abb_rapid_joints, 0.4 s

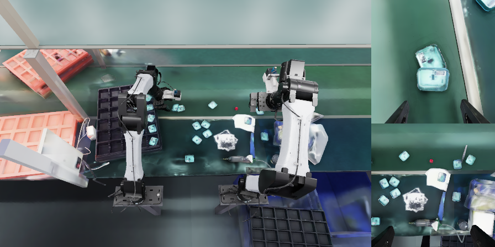R joints -12 78 96 -84 -6 -11, 277 -273 305, 44 1 -90, 0 -100 -1, 95. L joints -5 137 113 -63 29 95, 462 106 42, 0 -49 -87, -98 16 -9, 65. Camera -150 35 929, 49 -2 -87, -1 -100 1
T_ROB_R: MoveAbsJ [-12.5,77.5,96.4,-83.5,-5.5,-11.1], vmax, fine, tool0;
T_ROB_R: g_MoveTo 94.6;
T_ROB_L: MoveAbsJ [-5.1,137.2,113.1,-63.3,29.3,94.6], vmax, fine, tool0;
T_ROB_L: g_MoveTo 65.0;

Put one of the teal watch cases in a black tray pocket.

T_ROB_L: MoveAbsJ [-5.7,137.0,112.7,-62.5,29.8,94.6], vmax, fine, tool0;
T_ROB_L: g_MoveTo 64.6;
